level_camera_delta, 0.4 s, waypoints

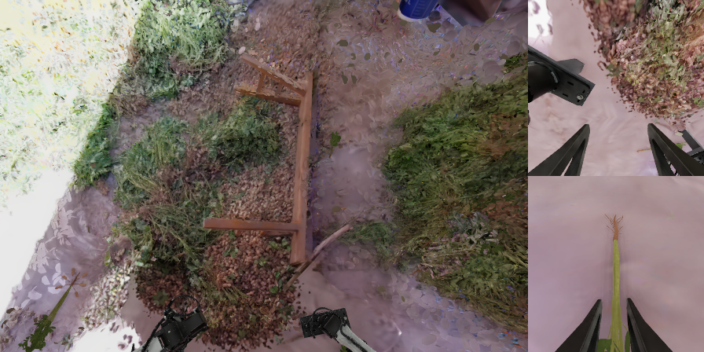R 345 1525 -261, -29 69 -67, -92 0 40, 32. L -296 1262 -57, -1 100 -1, 70 1 71, 75. Camera 1520, 0 89 45, 100 0 0

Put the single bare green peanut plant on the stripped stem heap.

R501486500500499500468 L500500500500500500499
